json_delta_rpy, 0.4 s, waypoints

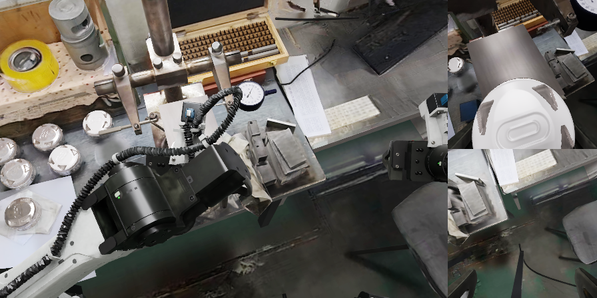R 279 -359 309, 45 1 -89, -2 -100 -3, 94. L 256 49 366, 70 -7 -72, -12 -99 -3, 83. Camera 13 5 924, 43 -1 -91, -1 -100 1

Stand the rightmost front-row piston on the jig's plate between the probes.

{"right": {"position": {"x": 0.0, "y": 0.0, "z": 0.1}}, "left": {"position": {"x": 5.9, "y": 12.5, "z": 20.1}, "rotation": {"roll": -1.5, "pitch": -3.6, "yaw": 3.0}, "grip": 0.57}}
